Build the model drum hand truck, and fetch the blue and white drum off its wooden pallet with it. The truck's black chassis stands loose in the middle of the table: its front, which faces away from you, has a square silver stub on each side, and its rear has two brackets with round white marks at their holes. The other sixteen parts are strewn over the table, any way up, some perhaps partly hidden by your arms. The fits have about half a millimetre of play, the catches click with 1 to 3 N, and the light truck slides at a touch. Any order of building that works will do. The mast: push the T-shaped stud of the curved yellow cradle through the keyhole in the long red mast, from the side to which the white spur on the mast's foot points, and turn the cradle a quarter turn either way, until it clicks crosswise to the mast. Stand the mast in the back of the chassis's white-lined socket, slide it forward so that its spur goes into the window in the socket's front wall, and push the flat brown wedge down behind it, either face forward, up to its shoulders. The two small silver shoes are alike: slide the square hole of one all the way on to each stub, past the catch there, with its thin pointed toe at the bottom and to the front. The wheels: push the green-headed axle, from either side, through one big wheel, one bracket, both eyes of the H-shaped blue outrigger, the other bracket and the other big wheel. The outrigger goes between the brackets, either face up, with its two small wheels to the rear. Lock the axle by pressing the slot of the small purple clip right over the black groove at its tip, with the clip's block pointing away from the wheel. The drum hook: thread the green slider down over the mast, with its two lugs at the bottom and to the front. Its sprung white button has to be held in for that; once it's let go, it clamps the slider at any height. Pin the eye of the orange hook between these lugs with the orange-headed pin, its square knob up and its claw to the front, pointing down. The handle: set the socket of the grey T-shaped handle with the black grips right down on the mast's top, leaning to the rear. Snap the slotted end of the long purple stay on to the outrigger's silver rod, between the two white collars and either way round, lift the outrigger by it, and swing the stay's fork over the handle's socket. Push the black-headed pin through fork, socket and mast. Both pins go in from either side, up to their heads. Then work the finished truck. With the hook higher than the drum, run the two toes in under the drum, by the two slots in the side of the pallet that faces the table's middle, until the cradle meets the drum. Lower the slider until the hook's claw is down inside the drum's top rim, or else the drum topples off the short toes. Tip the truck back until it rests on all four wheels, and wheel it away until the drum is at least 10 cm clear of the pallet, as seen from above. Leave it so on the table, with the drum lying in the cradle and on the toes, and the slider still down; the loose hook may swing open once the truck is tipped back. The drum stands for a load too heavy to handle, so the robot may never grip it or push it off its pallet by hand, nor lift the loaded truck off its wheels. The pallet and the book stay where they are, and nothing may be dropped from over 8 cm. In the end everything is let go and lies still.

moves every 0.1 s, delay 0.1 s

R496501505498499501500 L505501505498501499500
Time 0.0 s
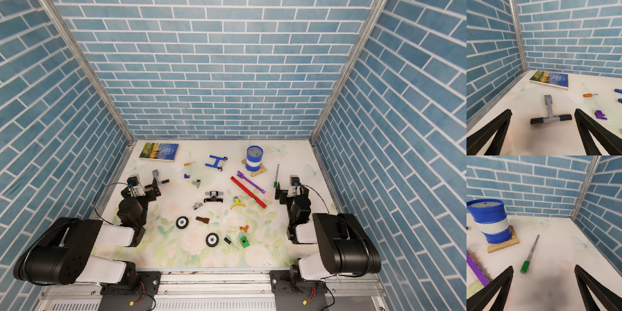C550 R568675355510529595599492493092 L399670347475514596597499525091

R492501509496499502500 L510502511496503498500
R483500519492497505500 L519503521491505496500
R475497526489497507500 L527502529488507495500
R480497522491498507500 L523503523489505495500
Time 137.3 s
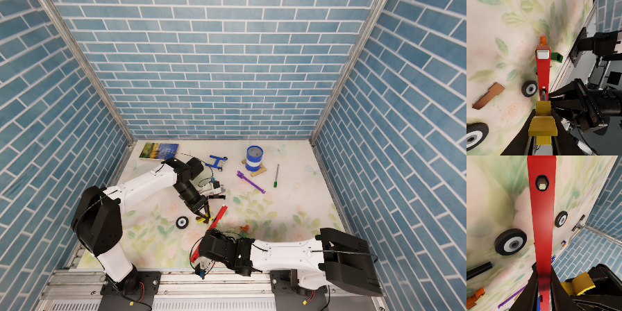C550 R474678299454566559431432523016 L472668312552572454550431447020

hold
L500499501500498499490
L500498503502496498490
L501497503502496497490
L502496504502496497490
L503496504502497497490
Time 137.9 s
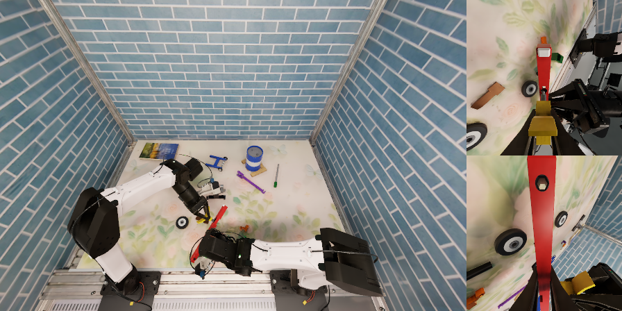C550 R474678299454566559431432523016 L472668312554572457550431448020

L503498502
L502499501
L502499501
L501498501
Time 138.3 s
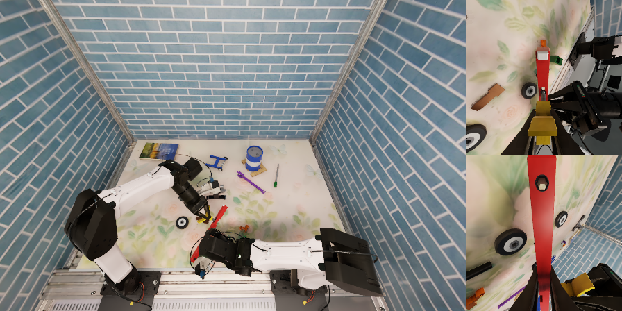C550 R474678299454566559431432523016 L472668312555572458551431448020

L501498501
L501498501
L501498501
L501498501
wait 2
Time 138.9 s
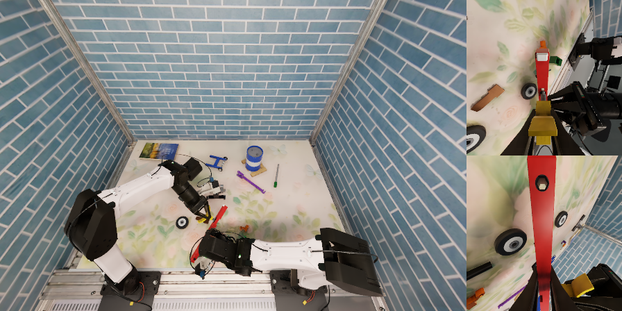C550 R474678299454566559431432523016 L472668312556572458550431448020

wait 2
L500500502
R500500501 L499500502
L499500502
L499501502500500501490
L500501502
L501501501
L502501501
L502502500
L502502500
L502502500
L502502499
L502503499
L501503500
L499504501
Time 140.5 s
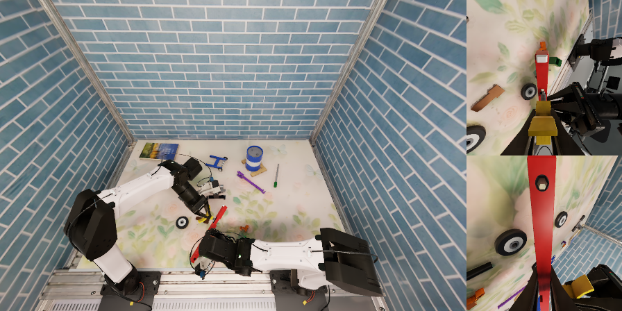C550 R474678299454566559431432523016 L472668312556572459551431449020

L499504502
L499504502
L500504501
L502503501
L502503500
L502503501
L502504500
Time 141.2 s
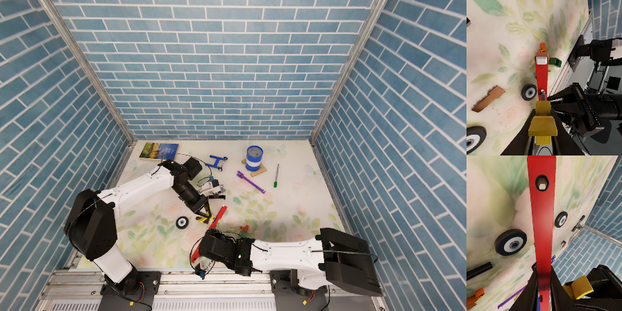C550 R474678299454566559431432523016 L473667313556572459551431448020

L502505499
R499499500 L504507498
R499498500500500501490 L505509497
R498497501 L506511496
